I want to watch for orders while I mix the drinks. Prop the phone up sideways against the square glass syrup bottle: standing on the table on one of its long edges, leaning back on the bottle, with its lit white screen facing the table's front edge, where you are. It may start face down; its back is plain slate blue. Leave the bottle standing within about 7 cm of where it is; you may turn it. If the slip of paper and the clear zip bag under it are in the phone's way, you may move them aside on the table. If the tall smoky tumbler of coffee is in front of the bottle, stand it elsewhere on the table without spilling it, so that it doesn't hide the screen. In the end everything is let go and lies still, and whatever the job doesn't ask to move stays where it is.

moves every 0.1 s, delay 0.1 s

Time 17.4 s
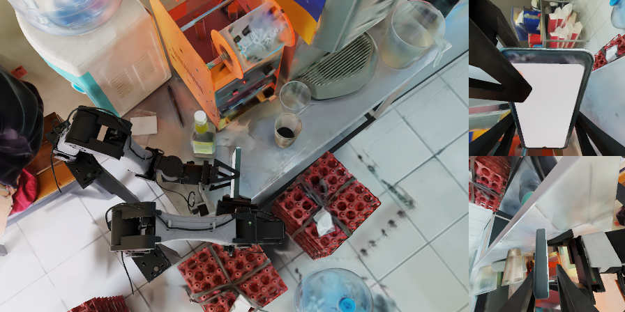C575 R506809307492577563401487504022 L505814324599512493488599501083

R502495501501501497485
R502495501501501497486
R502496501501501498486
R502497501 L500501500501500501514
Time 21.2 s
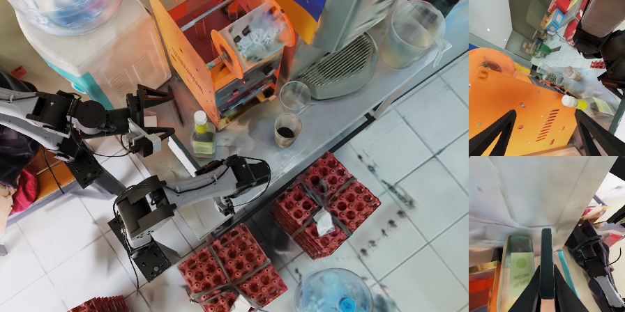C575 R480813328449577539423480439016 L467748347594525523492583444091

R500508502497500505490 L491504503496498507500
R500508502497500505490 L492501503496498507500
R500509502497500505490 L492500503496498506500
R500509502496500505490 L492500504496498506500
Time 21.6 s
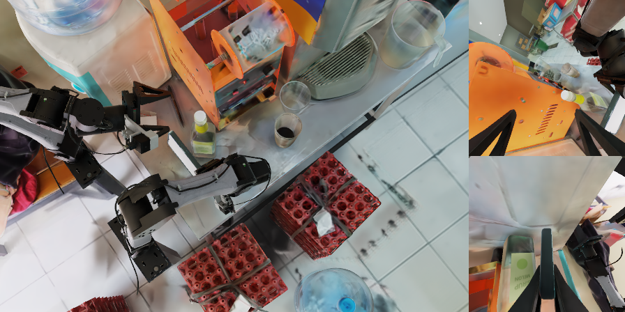C575 R480814329449577539423480439016 L465747348592530524489581442091

R501509502496500505490 L492501504496498506500
R500508501496500505490 L494502502496498505500
R500507500497500504490 L496504500497499504500
R499506499497500504490 L498506499498500503500
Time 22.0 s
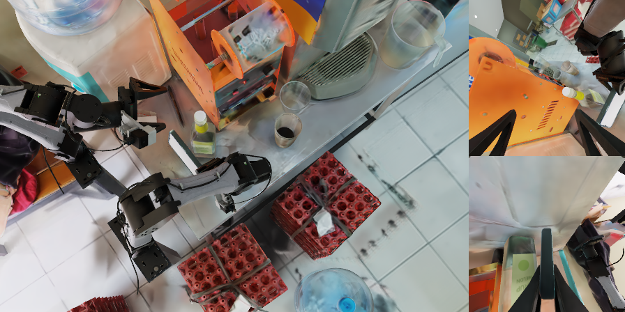C575 R481815330449576539423480439016 L463745349591533526488579440091

R499506499497500504490 L499505499498500503500
R498506499496500505490 L499504499
R498505499497500504490 L499503499
R498503498497500503490 L499502499
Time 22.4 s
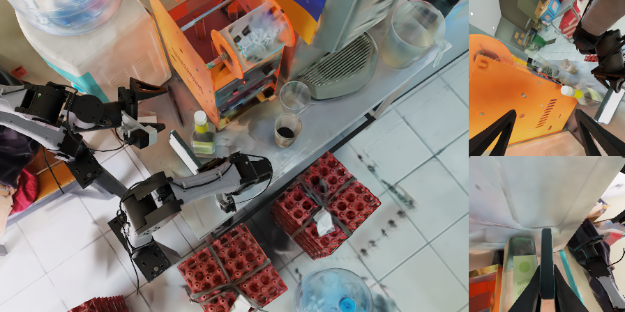C575 R481816330448576539424478439016 L463746349590535526487578439091

R497500498498500502490
R498500498
R497500498
R497500497
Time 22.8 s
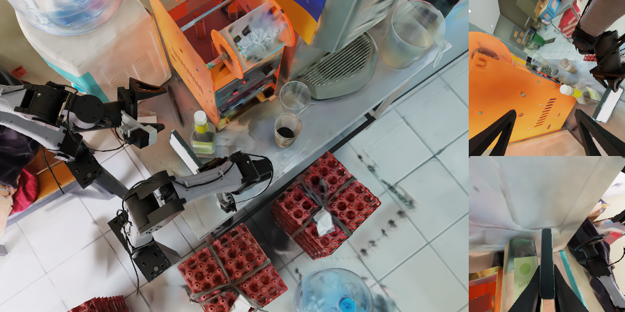C575 R481817330447576538424477440016 L462746349589536526486578439091

R497499497
R497500497
R497500498
R498500498
R499500498
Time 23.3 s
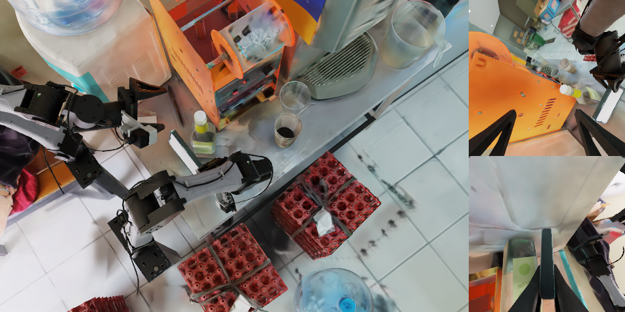C575 R481817330447576538424476440016 L462746349589536526486578438091

hold
hold
hold
hold
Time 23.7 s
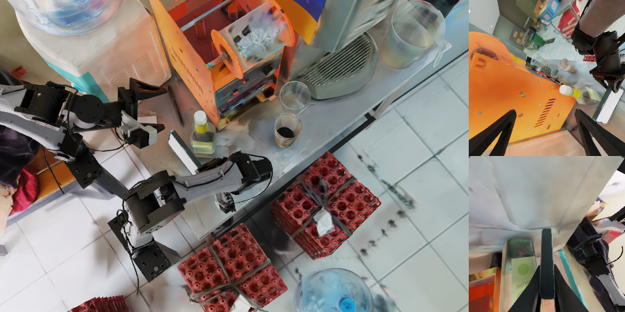C575 R481817330446575537424475440016 L462747349590536526486578438091

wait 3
R501502501
R503505502
R503506503
R505507504
R507507505
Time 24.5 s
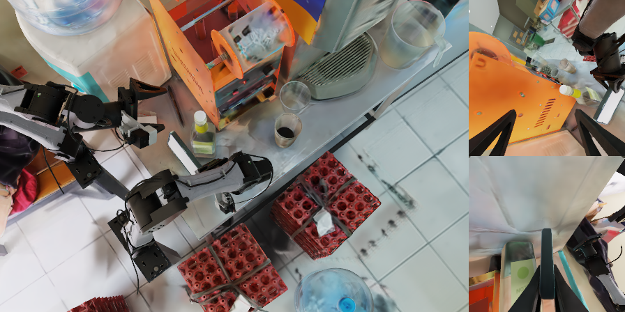C575 R481818329445575536424473440016 L462747349589536526486578438091

R507506505
R507508505502500497490
R507509505502500497490
R507511505502500496490
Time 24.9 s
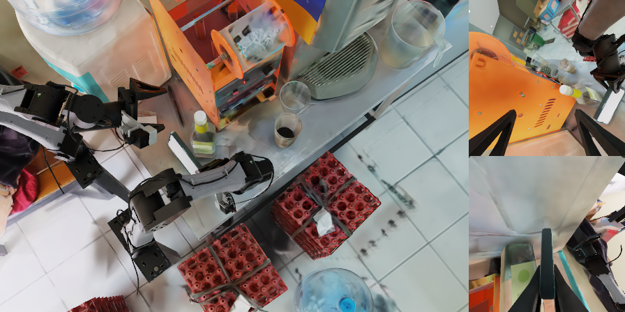C575 R481819330443574536425471440016 L462747349589536526486578438091

R507512505502500496490
R506512505502500496490
R505514504502500496490
R504515503502500497490
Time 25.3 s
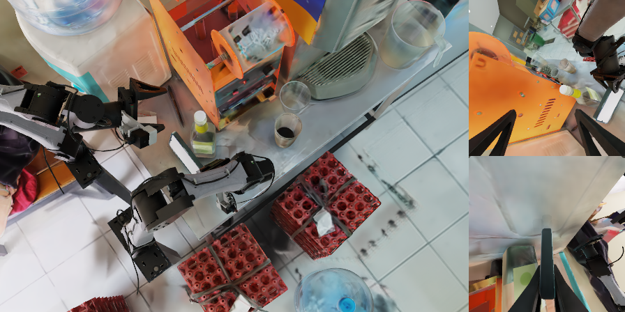C575 R482821330444574536425472440016 L462747349589536526486578438091

R503516503502500497490
R501516502
R501516502
R501516502
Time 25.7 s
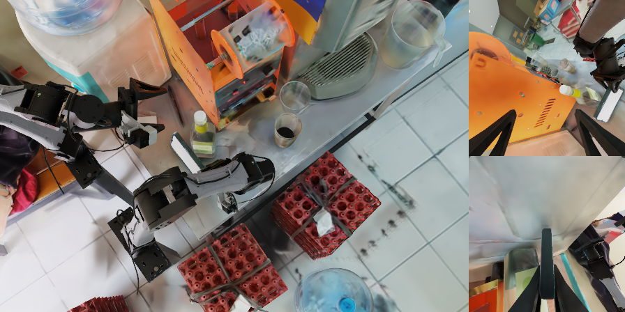C575 R482823330444575536425473440016 L462747349589536526486578438091

R501516502
R501519502
R500500500500500500490
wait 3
R500501500500500500540
R500501500500500500540
R500501500500500500534
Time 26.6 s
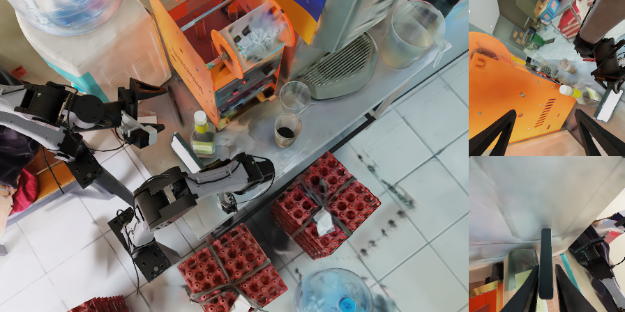C575 R482823330444575536425472440040 L462747349589536526486578438091

R501501501500500499507
R501501501
R502501501
R502501501
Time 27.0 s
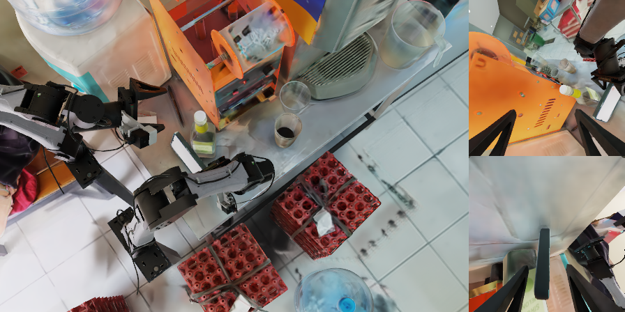C575 R482823330444574536425472440060 L462747349589536526486578438091

R501501501
R504497499
R507493497
R511486494
R512482490
R516477481500501499500
R519475473499503497500
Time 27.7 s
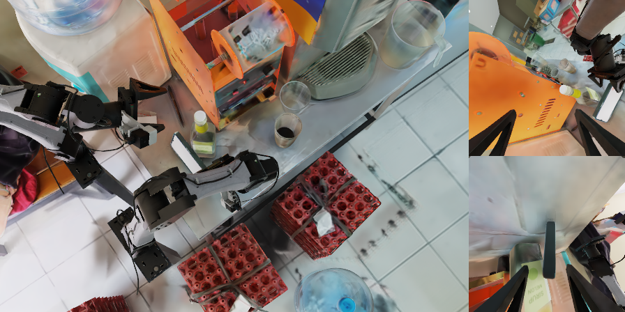C575 R486819331446575538424475441060 L462747349590536526486578438091

R518476467499504494500
R515478466498504492500
R511479469499503490500
R510478473499502489500
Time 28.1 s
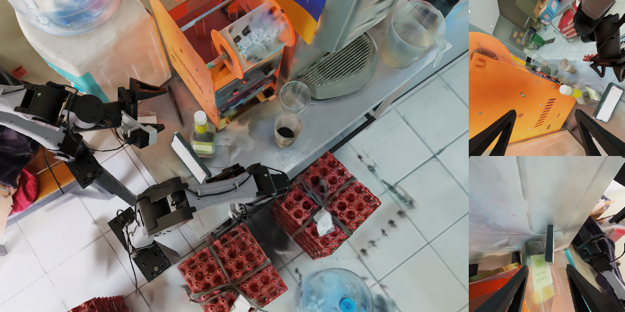C575 R492814324450576541419476446060 L462747349590536526486578438091

R508481478499501490500
R506486480499500492500
R505489481499499492500
R504490482499499492500
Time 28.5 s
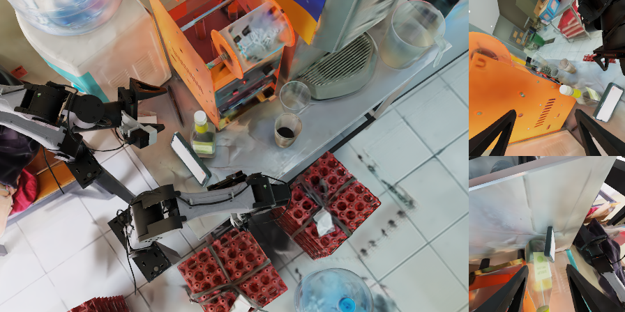C575 R495810318456579543416481450060 L462747349590536526486578438091

R503489483499499492500
R502489484499499493500
R501491483499499493500
R501492484499500494500
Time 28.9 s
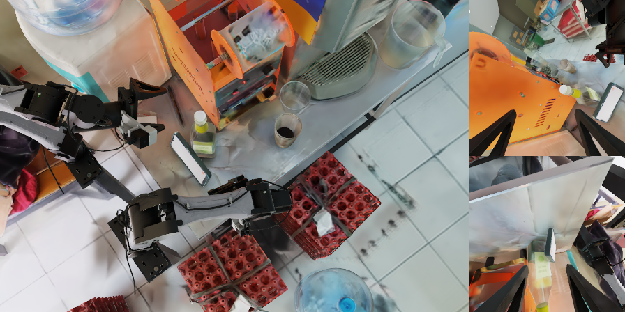C575 R496809315460580544414484451060 L462747349590536526486578438091

R500492486499499494500
R499493489499499495500
R498494491499498496500
R497495491499498496500
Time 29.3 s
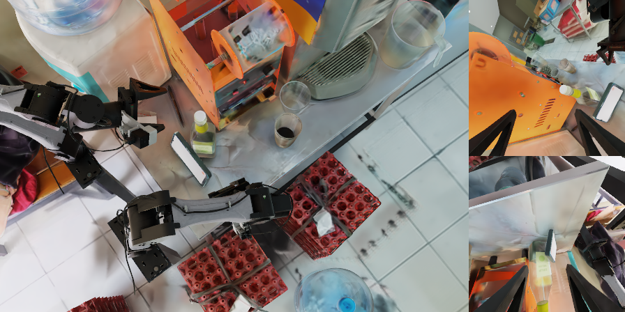C575 R497808313462581545414486452060 L462747349590536526486578438091

R497495491499498496500
R498495492499498496500
R497496493498499497500
R496499496
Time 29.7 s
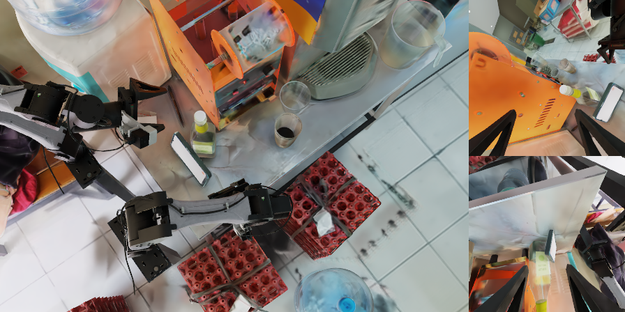C575 R497807312464582544414489451060 L462747349590536526486578438091

R497501497
R498502498
hold
hold
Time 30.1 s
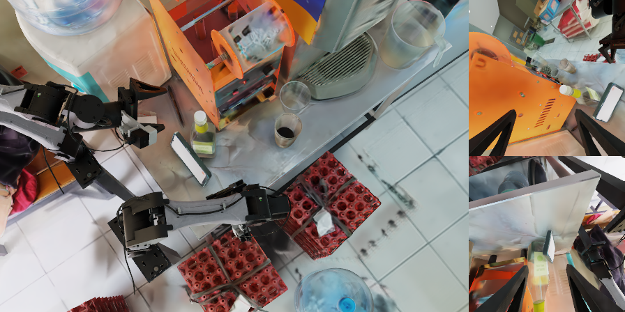C575 R496806311464583543414488450060 L462747349590536526486578438091

hold
hold
hold
hold
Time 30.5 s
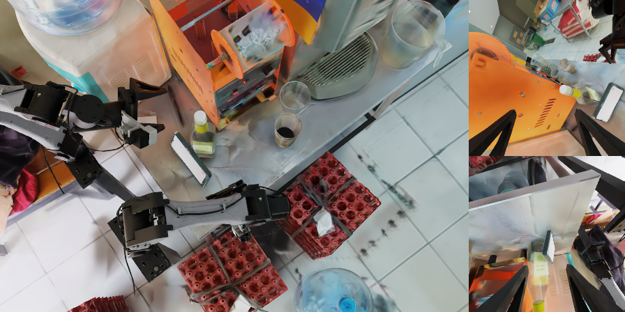C575 R496807311464583543414488450060 L462746349590536526486578438091

hold
hold
hold
hold
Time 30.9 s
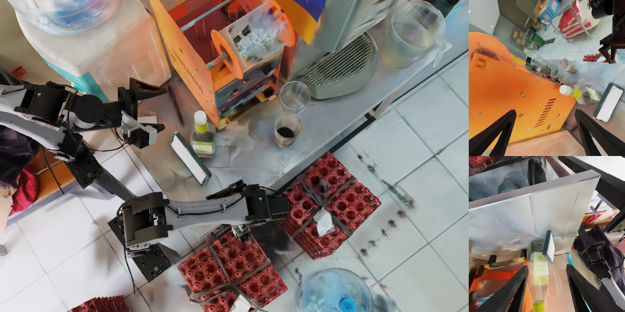C575 R496807311464583543414488450060 L462746349590536526486578438091

hold
hold
hold
hold
